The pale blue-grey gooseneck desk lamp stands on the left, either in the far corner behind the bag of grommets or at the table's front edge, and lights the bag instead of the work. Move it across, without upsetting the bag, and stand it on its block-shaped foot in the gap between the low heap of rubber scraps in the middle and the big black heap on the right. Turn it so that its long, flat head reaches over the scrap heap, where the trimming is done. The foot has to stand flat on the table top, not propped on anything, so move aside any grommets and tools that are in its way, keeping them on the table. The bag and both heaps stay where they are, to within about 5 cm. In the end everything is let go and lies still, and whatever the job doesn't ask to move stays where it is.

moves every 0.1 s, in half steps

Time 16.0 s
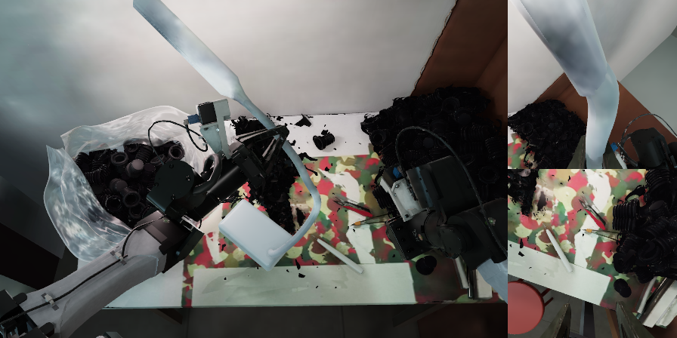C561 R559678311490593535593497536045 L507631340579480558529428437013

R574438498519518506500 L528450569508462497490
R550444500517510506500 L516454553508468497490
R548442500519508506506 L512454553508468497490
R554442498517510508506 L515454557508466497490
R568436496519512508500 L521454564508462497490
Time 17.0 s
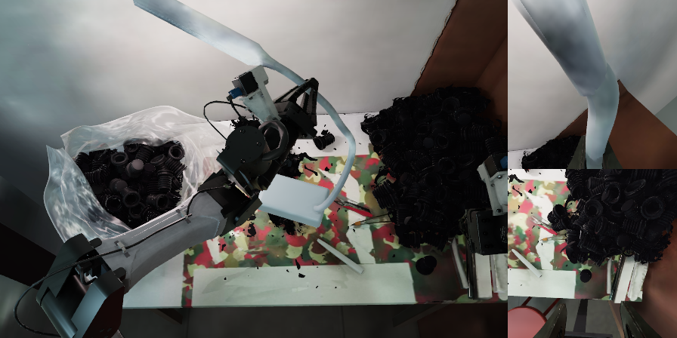C561 R587666309497588547600500507051 L519629363552480583551429451013

R500464502514490500500 L522466570506454497490
R494468501510490501500 L517466558506460497490
R494468501510492499500 L517476556504460500490
R496470502510494499500 L519478560504458500490
R496470502510496499500 L519474556504462500490
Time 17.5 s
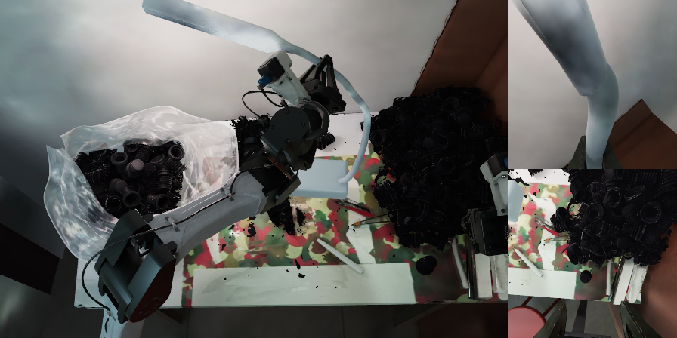C561 R587664309495587549600500510051 L526630377530479593561429464013

R498478502508496499500 L522486554502464500490
R498486500 L526494555502466500490
R500494498 L531496559504466498490
R500496498 L523520546504470500490
L513536529502476502490
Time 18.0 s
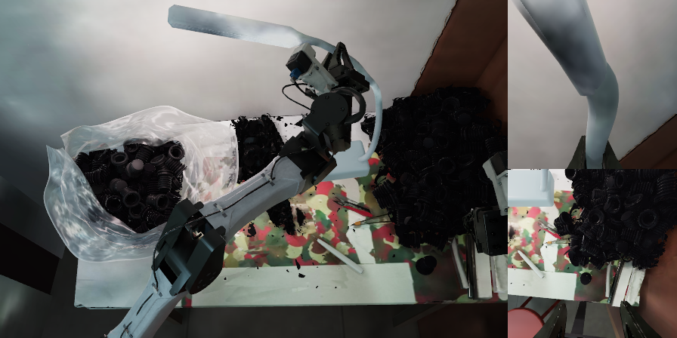C561 R587662309494586551599500511051 L533638389511479597566429477013

L505524511502484502490
L500510502504490500490
L495496493508496497490
L495480491508498497490
L499498492
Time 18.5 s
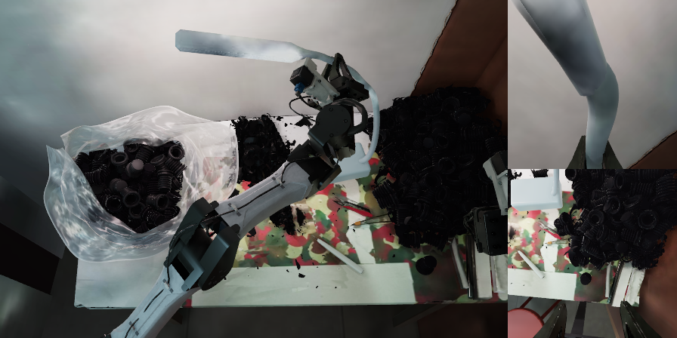C561 R587661309494586551599500511051 L533645391505478597567428480013

L503512494
L503508494
L503508494
L505508493
L505510493
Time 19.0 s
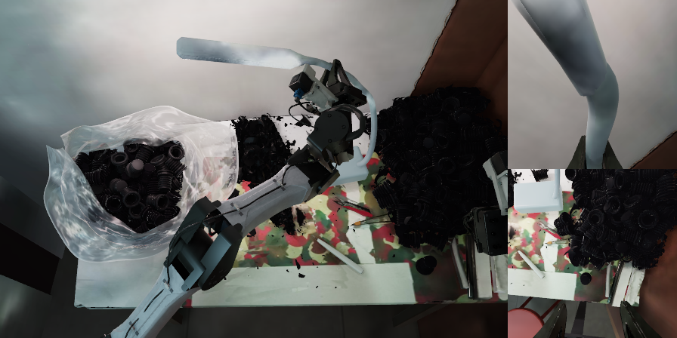C561 R587661309494586551599500511051 L533649391505478597567429480013

L506508495
L507508495
L507512495
L507516495
L508516497
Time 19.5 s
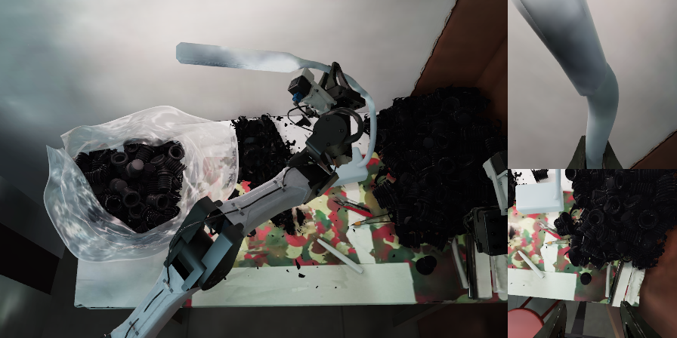C561 R587661309494586551599500511051 L532651390504477597567428480013

L510512497499502506490
L510510497499502506490
L510510497499502506490
L510510497499502506490
L510510497499502506490
L510510497
L508510499
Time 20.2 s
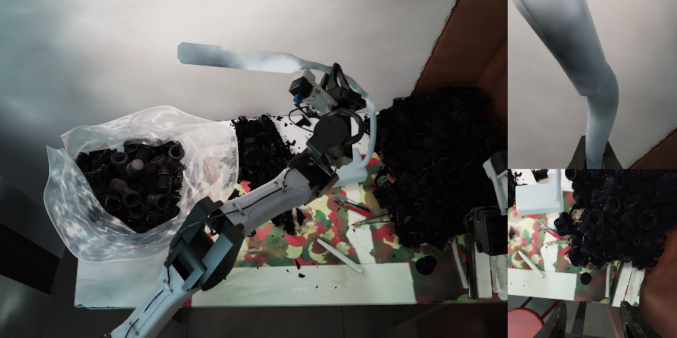C561 R587661309494586551599500511051 L533651390505477597567429480013

L506508499
L504508502
L504508502
L502508502
L502508502
L502508502
L500508502
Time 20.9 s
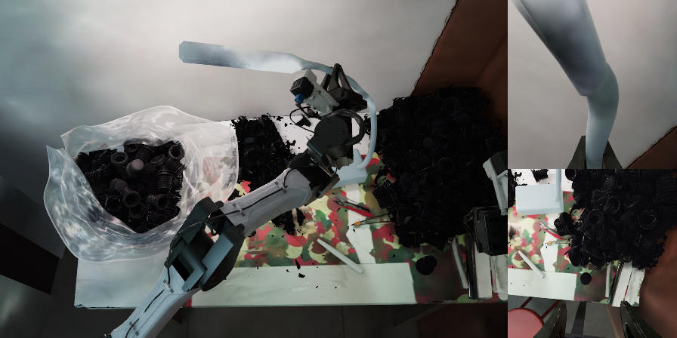C561 R587661309494586551599500511051 L533651390506477597568429479013

L500506502
L500508502
L500506502
L500508502
L498506502
L500506502
L500506502
L500506502
L498506502
L500506502
L500506502
L500506500498500500534
L500506500498500500534
L500504500500500500522
hold
L498496500
hold
L496502480
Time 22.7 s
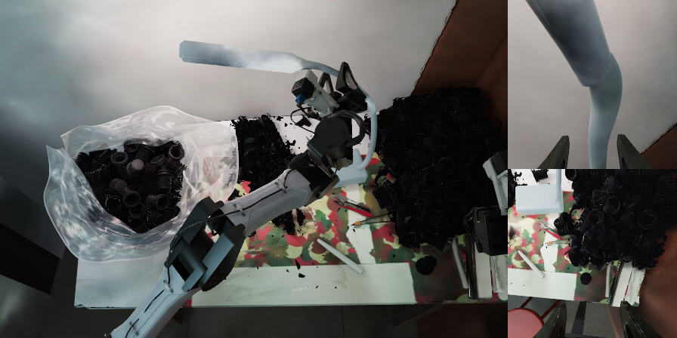C561 R587661309494586551599500511051 L534652390507478597568430479046

L495506460
L494502434
L492470410
L487456423503496494500
L482436428505494491500
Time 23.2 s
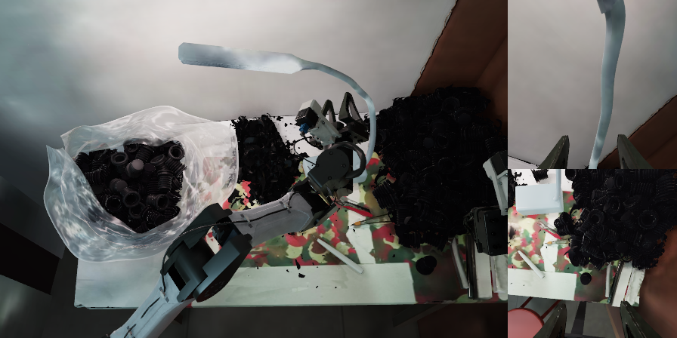C561 R587661309494586551599500511051 L536662379510480598571432479046

L476428434505494489500
L475430436505492489500
L477432442505494489500
L479442460505494489500
L480446466505494489500
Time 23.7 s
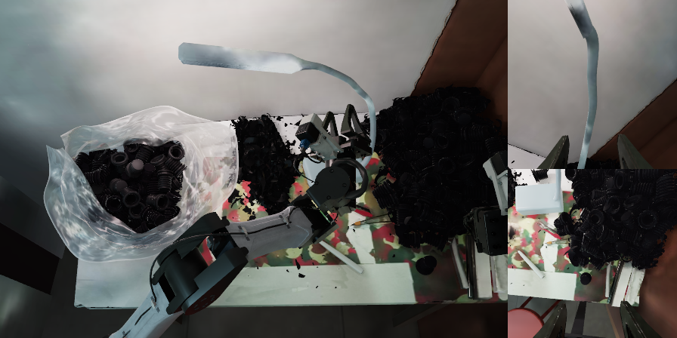C561 R587661309494586551599500511051 L535659368509479597570432479046

L478446470505494489500
L480446466503494492500
L482442466505496489500
L482440468505496489500
L480442470505496489500
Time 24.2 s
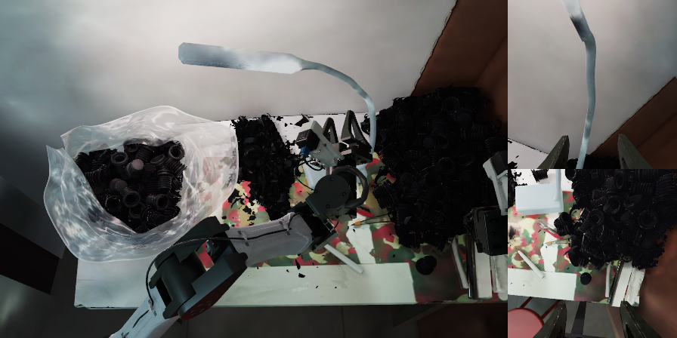C561 R587661309494586551599500511051 L534658364509479597571433479046

L480444470505496489500
L483444474505496489500
L484446480503496490500
L482448484503496490500
L482450486505496489500
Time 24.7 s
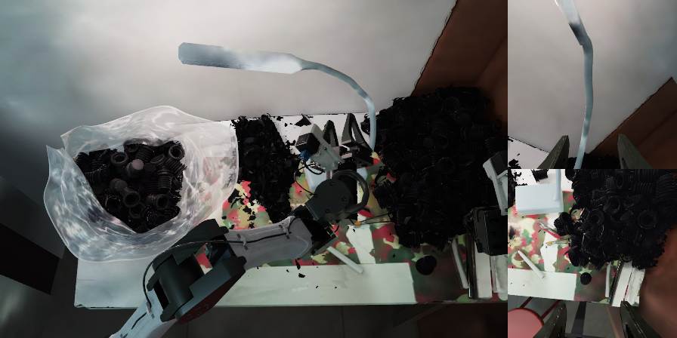C561 R587661309494586551599500511051 L534657362508479597571432479046

L483450488505496489500
L484452488503496490500
L487458489503498492500
L491472493501498494500
L496492498
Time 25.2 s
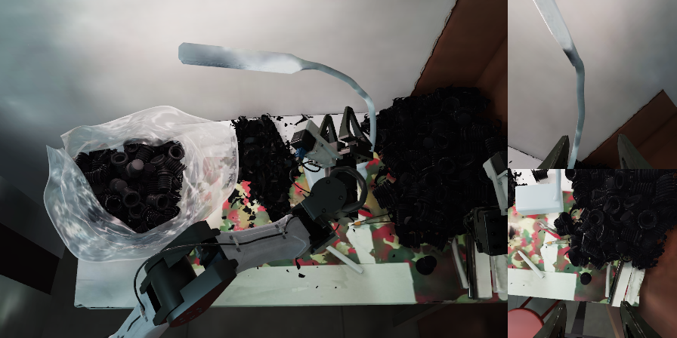C561 R587661309494586551599500511051 L532650361506477597568429479046

L502508500
L502508502
L504508502
L504508502
L504508502
L504508502
L502508502
L502506502
L502506502
L502506502
L502506502
L502504502
L502506502
L502506502
L502506502
L502504500
L502504500
L502504500
L502504500
L502504502
L502504502
L502504500
L502504500
hold
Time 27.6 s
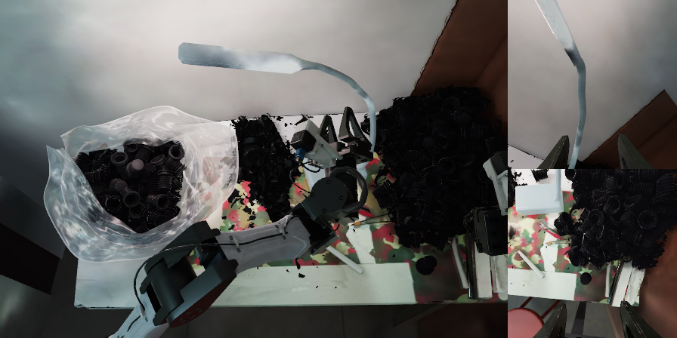C561 R587661309494586551599500511051 L532650361505477597568430480046

hold
hold
hold
hold
hold
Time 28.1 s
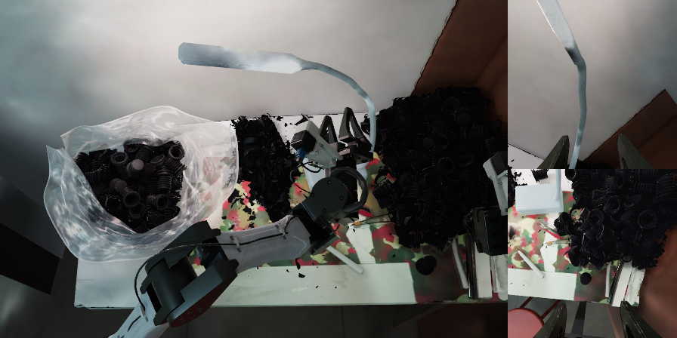C561 R587661309494586551599500511051 L532651361505478597568430480046

done
